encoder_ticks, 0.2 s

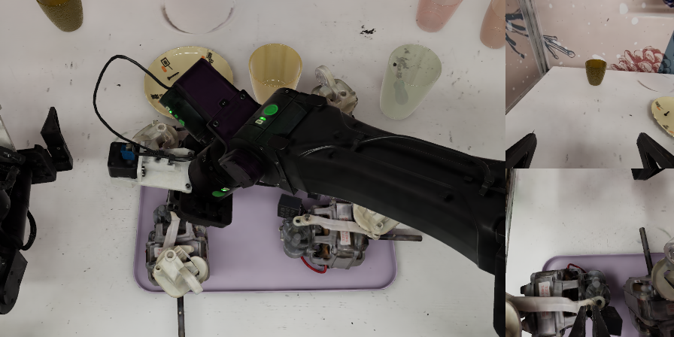R joints 52 110 86 -38 -20 -33, 246 96 123, 0 55 -84, 100 -1 -1, 5. L joints -1 90 12 70 -9 -1, 368 321 128, 98 13 -16, 14 -99 0, 91. Camera -2 1 728, 44 -1 -90, -1 -100 0
2640,3298,3023,1614,1821,1676,5,2033,3068,2180,2841,1948,2033,91

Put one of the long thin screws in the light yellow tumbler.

2626,3286,3104,1503,1839,1711,0,2033,3068,2180,2841,1948,2033,91
